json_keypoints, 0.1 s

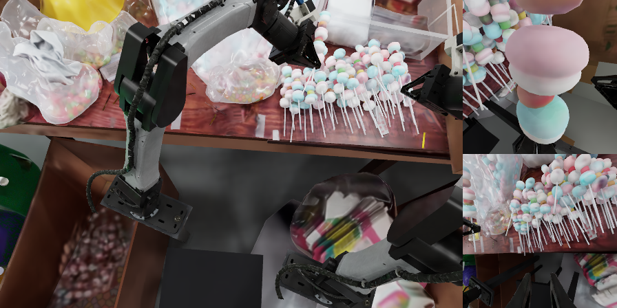R 387 -216 245, 33 49 -80, 17 -87 -46, 22. L 407 -21 205, 5 -81 -58, 2 -58 82, 3. Camera -65 -25 814, 32 14 -94, 40 -92 0
{"right": {"points": [347.4, -274.5, 341.3, 383.9, -197.5, 254.3, 391.0, -233.8, 235.1]}, "left": {"points": [400.7, 76.2, 274.0, 406.9, -28.1, 213.9, 406.4, -14.8, 195.2]}}

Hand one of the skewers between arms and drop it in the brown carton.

{"right": {"points": [348.2, -288.6, 341.5, 384.1, -214.0, 252.1, 390.7, -251.0, 233.7]}, "left": {"points": [400.7, 76.2, 274.0, 406.8, -27.5, 213.1, 406.4, -15.4, 196.1]}}
